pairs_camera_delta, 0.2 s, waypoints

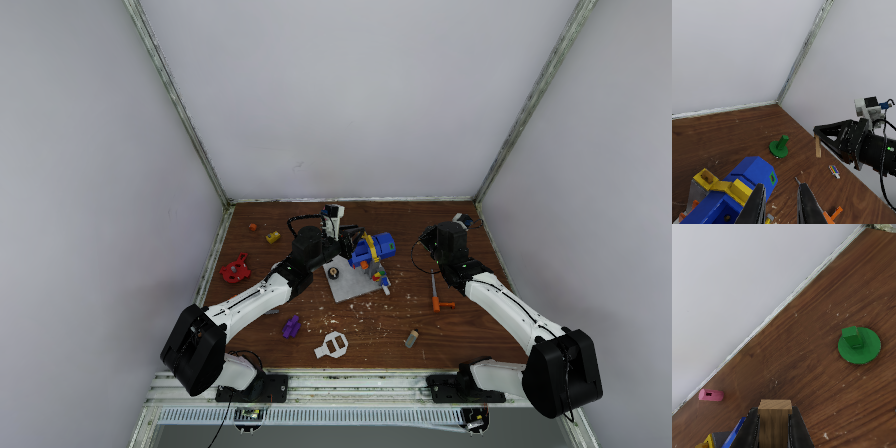R 306 24 863, 9 -40 91, 71 67 22, 19. L 63 17 777, 76 -44 47, 61 26 -75, 23. Camera 910, -2 -64 -77

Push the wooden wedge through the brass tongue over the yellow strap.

R: position x=-31 y=-29 z=-18 rotation rx=+6.4 ry=-4.2 rz=+0.3 grip=-13 | L: position x=+0 y=+0 z=+0 rotation rx=+0.0 ry=+0.0 rz=+0.1 grip=+1
